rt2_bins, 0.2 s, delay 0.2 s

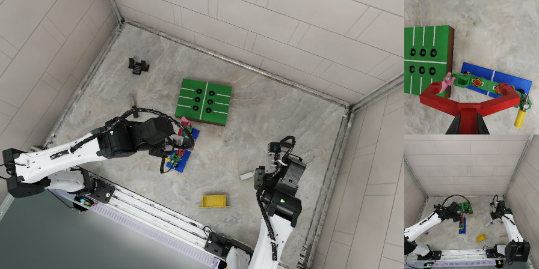R 300 -290 195, 44 12 -89, -33 94 -4, 30. L 270 27 240, 41 -35 -84, -91 -26 -33, 15. Camera 128 -128 1012, 24 10 -97, 40 -92 0

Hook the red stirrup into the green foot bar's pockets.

0 128 128 128 128 127 129 174 128 127 117 130 129 126 255
